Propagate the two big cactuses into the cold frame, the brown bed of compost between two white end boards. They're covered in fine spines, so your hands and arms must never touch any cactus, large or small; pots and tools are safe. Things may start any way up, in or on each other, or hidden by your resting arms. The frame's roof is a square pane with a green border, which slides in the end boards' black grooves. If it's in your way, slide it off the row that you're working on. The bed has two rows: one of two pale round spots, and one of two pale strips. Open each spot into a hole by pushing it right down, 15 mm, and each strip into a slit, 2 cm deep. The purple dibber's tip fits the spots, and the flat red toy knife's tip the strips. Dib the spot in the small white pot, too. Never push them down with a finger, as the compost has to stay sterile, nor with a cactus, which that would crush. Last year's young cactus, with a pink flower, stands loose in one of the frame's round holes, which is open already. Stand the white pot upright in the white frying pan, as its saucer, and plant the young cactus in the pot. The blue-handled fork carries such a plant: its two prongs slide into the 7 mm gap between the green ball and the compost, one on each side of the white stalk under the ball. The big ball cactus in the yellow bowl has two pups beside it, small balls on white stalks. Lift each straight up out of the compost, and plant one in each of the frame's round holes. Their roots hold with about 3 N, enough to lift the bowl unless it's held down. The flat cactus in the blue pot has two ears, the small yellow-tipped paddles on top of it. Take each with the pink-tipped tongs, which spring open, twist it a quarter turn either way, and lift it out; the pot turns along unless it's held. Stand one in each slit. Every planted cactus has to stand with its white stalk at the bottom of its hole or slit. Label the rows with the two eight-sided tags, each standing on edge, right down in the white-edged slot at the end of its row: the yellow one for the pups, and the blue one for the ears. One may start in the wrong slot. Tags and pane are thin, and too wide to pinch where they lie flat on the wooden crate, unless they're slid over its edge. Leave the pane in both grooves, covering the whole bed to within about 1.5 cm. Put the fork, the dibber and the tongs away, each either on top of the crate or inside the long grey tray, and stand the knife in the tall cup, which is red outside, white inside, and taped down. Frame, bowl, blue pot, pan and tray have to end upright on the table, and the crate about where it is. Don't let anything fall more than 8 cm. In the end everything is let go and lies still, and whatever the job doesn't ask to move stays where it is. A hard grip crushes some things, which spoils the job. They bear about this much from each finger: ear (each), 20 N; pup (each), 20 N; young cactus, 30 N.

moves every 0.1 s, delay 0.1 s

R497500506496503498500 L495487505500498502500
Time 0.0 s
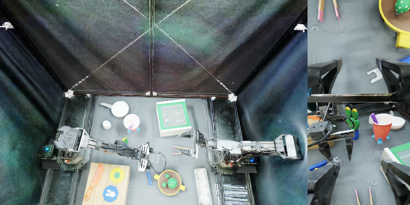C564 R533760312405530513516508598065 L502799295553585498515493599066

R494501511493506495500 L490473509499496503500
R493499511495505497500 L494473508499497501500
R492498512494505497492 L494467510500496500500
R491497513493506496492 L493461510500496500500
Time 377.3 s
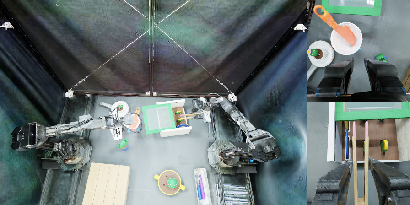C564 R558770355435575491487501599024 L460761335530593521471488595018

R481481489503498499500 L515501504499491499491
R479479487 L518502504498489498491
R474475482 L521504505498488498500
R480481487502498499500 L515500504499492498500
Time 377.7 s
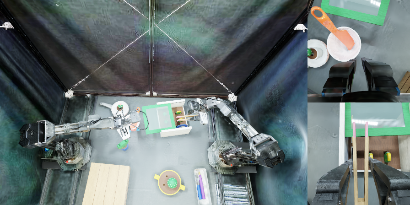C564 R552764350436576491486500599024 L466764335527594521460491591008

R480481487503499499500 L516500503499492498500
R478479486 L519501504499490497500
R473475481 L522502504498488497500
R480481486 L516499503499492497500
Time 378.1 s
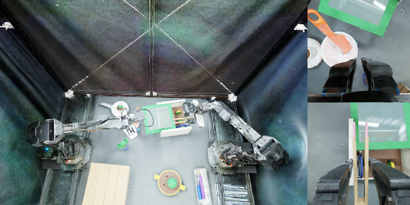C564 R544756343437577491486499599024 L474768336525595521446495584008

R480481487 L514501504500491498500
R478479485502500500500 L516504504499489498500
R473474481503499500500 L519507505499488497500
R479480485503498501500 L513502504499492497500
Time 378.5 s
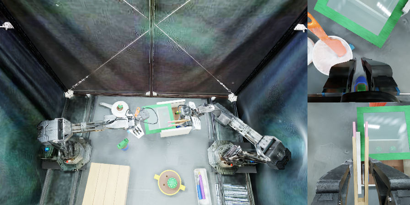C564 R537749336437578491486499599024 L480772337522595521435498576008

R479480486504499501500 L508503506500494498500
R477478486504501502500 L506504506500494498500
R472474480504500503500 L506507508500493498500
R479480485503499502500 L504502507501495499500
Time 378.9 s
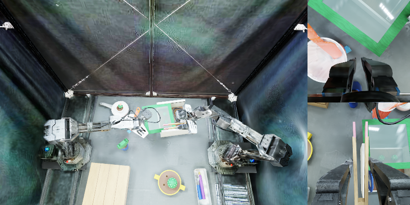C564 R530742330437577493486497599024 L483778337520596521428500569008

R477482486504499502500 L502495506501498498500
R473483485503500502500 L500490506
R467481479503500503500 L499489505
R475486485503499503500 L499488506
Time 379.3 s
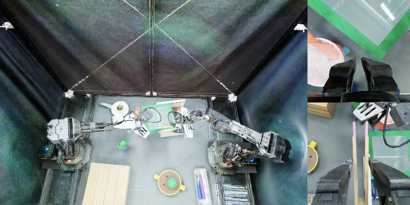C564 R524737324436577495486495599024 L484780338519596521426500567008

R473491485503499502500 L498489506
R469492484 L499489505
R463492478502499503500 L499491504
R472494483502498503500 L499494501
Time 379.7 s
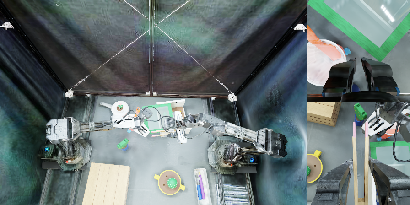C564 R514733317435576496486494599024 L484779339520596521426501567008

R471496483502499503500 L499498500
R467499482
R462500476501498502500
R472499482501498502500
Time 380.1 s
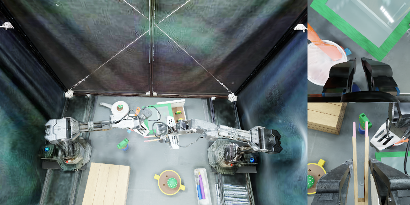C564 R504733310434575496486493599024 L484777339521595522426501567008

R473500483501498502500
R469501482501499503500
R464505476501498503500
R473501481501498503500
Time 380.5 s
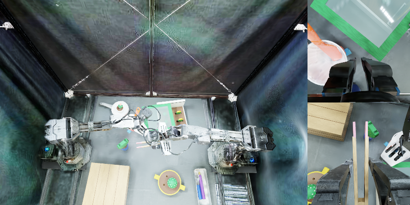C564 R495735303434575494484494599024 L484777339521595522426501567008

R474503481501498502500
R470505480
R466507475501498502500
R475503480501497503500
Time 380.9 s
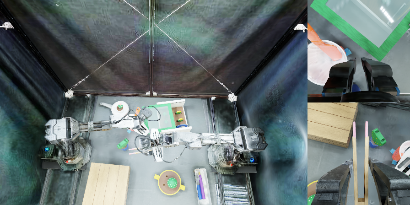C564 R486739296434575493483494598024 L484777339521595522426501567008

R474505481500498503500
R470507481500498503500
R467511477500498502500
R475506482501498502500
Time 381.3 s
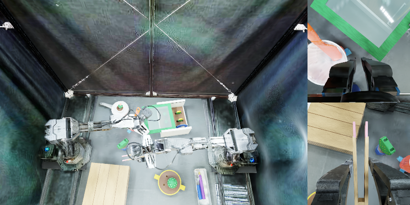C564 R478744289434575491481495598024 L484777339521595522426501567008

R475506483501498503500
R471510483500498503500
R467514480499497502500
R475507485499498503500
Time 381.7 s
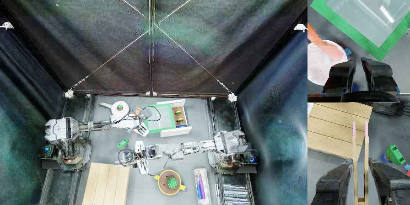C564 R469750283435575489479496598024 L484777339521595522426501567008

R475509486500498503500
R472511486500498503500
R468516484499497502500
R476509488499498502500
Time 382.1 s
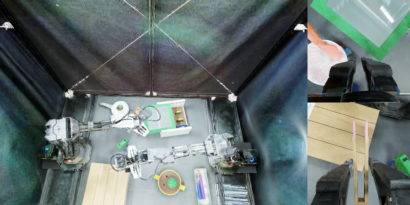C564 R462756280436576488478497597024 L484777339521595522426501567008

R476508489499498503500
R472511488499498503500
R469517486499497503500
R476508489500497504500
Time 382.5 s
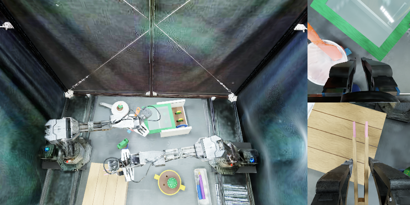C564 R452765276437576485477500597024 L484778339521595522426501567008

R477509489500497504500
R475509488500498505500
R475512488500498504500
R482504491500498504500
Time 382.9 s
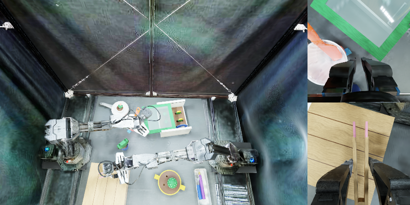C564 R445774273437576483475501597024 L484778339521595522426501567008

R489502493500498504500
R492502495500498504500
R493503496501499505500
R495502497501499504500
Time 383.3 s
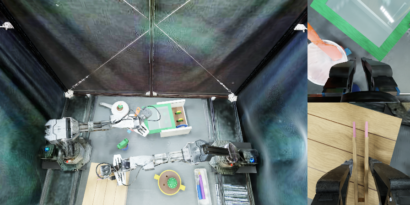C564 R442778271437575482474502597024 L484778339521595522426501567008

R497501497501499503500
R498500496501498503500
R499502496
R498501498
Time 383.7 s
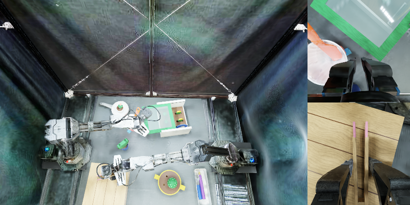C564 R441782271435574482475501597024 L484778339521595522426501567008

R498501498
R498500497
R498498497
R499497497
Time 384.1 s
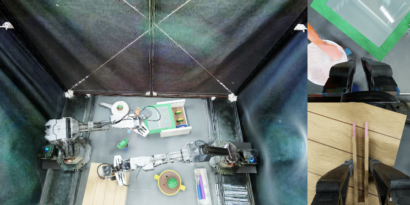C564 R441784271435574482474501597024 L484778339521595522426501567008

R499498498
R499497497
R499498498
R500498498
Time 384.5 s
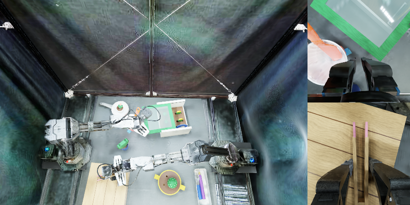C564 R441784271434573482474500597024 L484778339521595522426501567008

hold
R500498499
R500499498
R500498498
hold
R500498498
hold
R500498499
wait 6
R500498499
hold
R500498499
hold
R500499499500500500530
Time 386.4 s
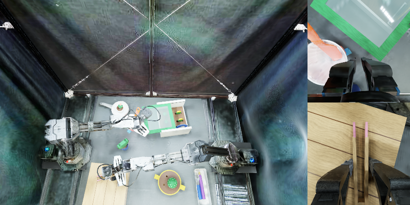C564 R440783271434573482473500596024 L484778339521595522426501567008

R500500499500500500530
R500499500500501500518
R499499503
R498499507
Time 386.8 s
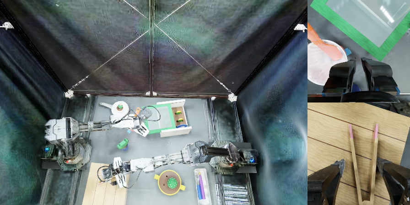C564 R441783269434573481472499596053 L484778339521595522426501567008

R498500508
R498500508
R498499506
R499500506
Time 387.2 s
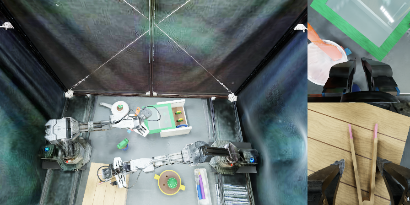C564 R441783269434573482473500596053 L484778339521595522426501567008

R499499505
R498499505
R499500504
hold
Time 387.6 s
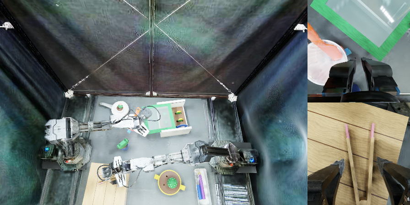C564 R441783270434573482474500597053 L484778339521595522426501567008

R500499497
R500500496
R500499495
R500499496
R500500497
R500499497
R500499497
R500501497
R501501498
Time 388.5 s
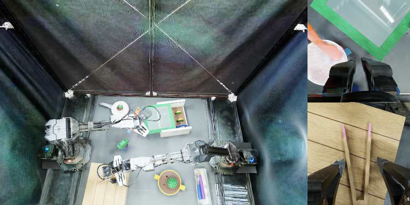C564 R441783271434573483474500597053 L484778339521595522426501567008

R500501498
hold
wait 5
R506488502 L502504500
R512478504 L502509500
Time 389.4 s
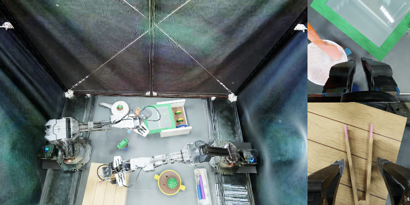C564 R441783270434573482474500597053 L484778339521595522426501567008

R520466507 L503512500
R524459509500500500500 L502515501
R521467510 L501514500
R526475513500502497500 L502513500
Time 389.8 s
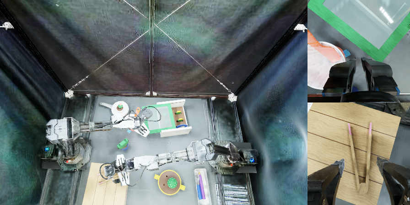C564 R447774271435574482473500596053 L485780340522595522426501567008

R533481516501503496500 L502511500
R537482521501503495500 L502511500
R526486518501503497500 L502508500
R527488519501503497500 L503506501
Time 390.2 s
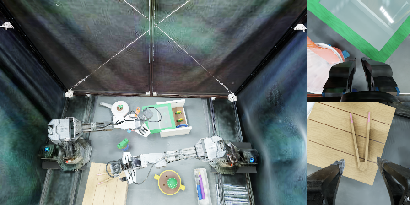C564 R457768274438576483474500597053 L486782340522595522426501567008

R533489519501504496500 L505505500
R539486521501504496500 L506503500
R528489518501503498500 L507500501
R528492518501503497500 L508500501
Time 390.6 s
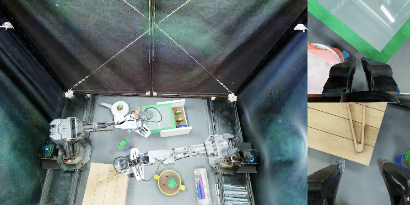C564 R467764278440579486477500597053 L486784340520595522426500567008

R533493519501504497500 L509500501
R539491521501504496500 L511500501
R528494517501503497500 L510500501
R529496518501504497500 L510500501
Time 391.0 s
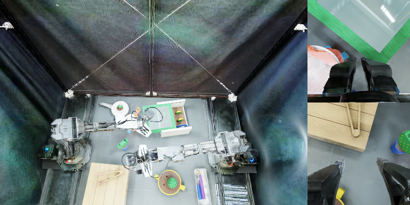C564 R478760282441580488479499598053 L487784340520596522426500567007

R534497519500504496500 L510500501
R539494521501504496500 L511500501
R528497517501504497500 L510499500
R529499516501504497500 L510500499
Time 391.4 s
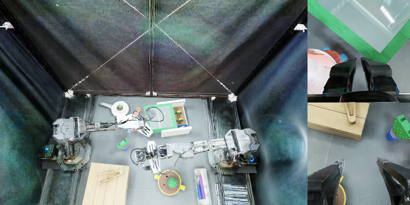C564 R488756286443581490482499598053 L489784341520595522426500567007

R535500517501504496500 L510499500
R540497520501504496500 L511499500
R529501516500503496500 L509500500
R529501516501503496500 L507499499
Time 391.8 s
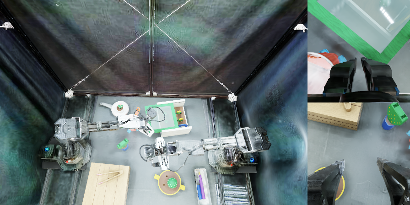C564 R499753290444582492485499599053 L491784341520595522426500567007

R534502516501503496500 L506498499
R540500518501504496500 L505499498
R528503516501504497500 L505499498
R529505515501503496500 L505500499
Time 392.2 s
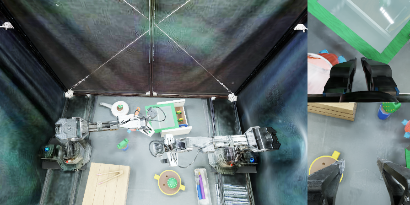C564 R510750294445583494487498599053 L491784341520595522426500567007

R534504516501504496500 L504499499
R540503519502504496500 L503500498
R529506514501504496500 L503499499
R529507514501504496500
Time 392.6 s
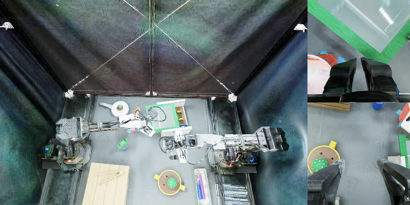C564 R521747298445583497491498600053 L492784341520595522426500567007

R534507515501504495500
R540505518502505495500
R528507514502503496500
R529508513501503495500
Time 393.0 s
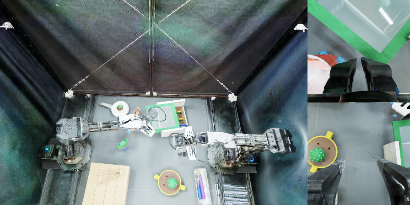C564 R532745302445584500494496600053 L492784341520595522426501567007

R534508513501504495500
R539507515502505495500
R528509512502503495500
R528510511501503495500
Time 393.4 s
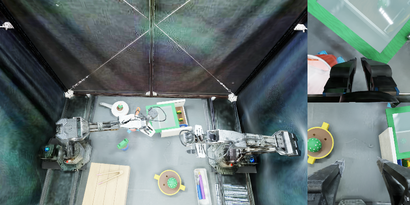C564 R543743305445584503498495600053 L492784341521595522426501567007

R530509512501504495500
R531509511501504495500
R526510510501504495500
R518511508501503495500
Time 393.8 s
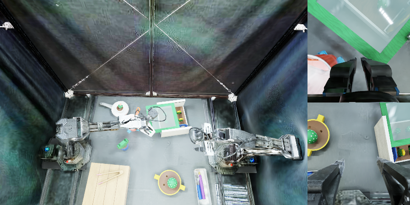C564 R553742308445583506501493600053 L492784341521595522426501567007

R515511507501502495500
R513511506501502495500
R512511506500502495500
R510512506500502495500
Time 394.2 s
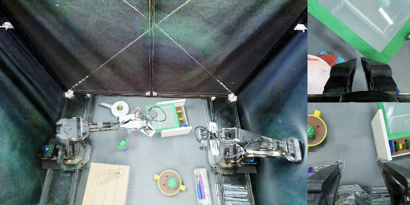C564 R558741310445583509503492600053 L492784341521595522426501567007

R509512505500502495500
R508511504500502495500
R508511505500502494500
R507512505500502494500
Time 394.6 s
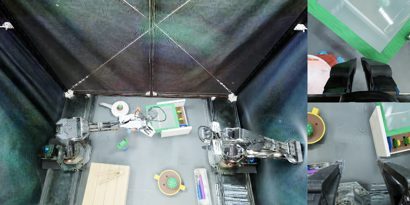C564 R562741310445583510504491599053 L492784341521595522426501567007

R504512504500502495500
R501512503500501495500
R500513502499501494500
R500512502499501495500
